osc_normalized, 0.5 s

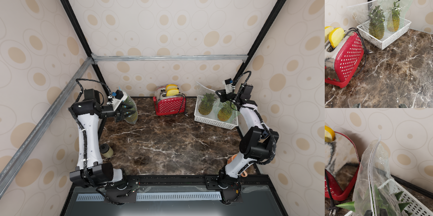R 510 -335 294, 81 45 -37, 48 -88 0, 8. L 275 219 395, 40 -84 -38, -90 -43 0, 35. Camera -126 65 886, 64 -1 -77, -1 -100 0

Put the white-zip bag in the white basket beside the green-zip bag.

[-0.010, -0.004, 0.024, -0.004, -0.008, 0.004, 0.14, 0.000, 0.000, 0.000, 0.000, 0.000, 0.000, 0.24]
